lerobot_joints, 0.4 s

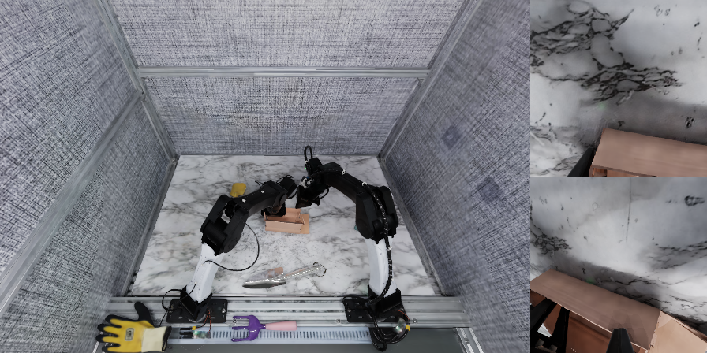R joints 20 127 102 -59 -29 27, 391 -72 51, -8 47 -88, -11 -88 -46, 0. L joints -39 127 96 -50 -13 -40, 378 44 18, 27 8 -96, 3 -100 -7, 40. Camera -124 72 881, 64 0 -77, 0 -100 0
{"right_j1.pos": 20.3, "right_j2.pos": 126.9, "right_j3.pos": 101.6, "right_j4.pos": -58.6, "right_j5.pos": -28.6, "right_j6.pos": 26.7, "right_grip.pos": 0, "left_j1.pos": -39.2, "left_j2.pos": 126.6, "left_j3.pos": 95.8, "left_j4.pos": -49.9, "left_j5.pos": -13.4, "left_j6.pos": -39.5, "left_grip.pos": 43}

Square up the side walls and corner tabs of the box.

{"right_j1.pos": 20.6, "right_j2.pos": 126.8, "right_j3.pos": 108.0, "right_j4.pos": -68.1, "right_j5.pos": -21.1, "right_j6.pos": 25.8, "right_grip.pos": 23, "left_j1.pos": -38.7, "left_j2.pos": 128.2, "left_j3.pos": 95.9, "left_j4.pos": -49.6, "left_j5.pos": -10.1, "left_j6.pos": -38.5, "left_grip.pos": 43}
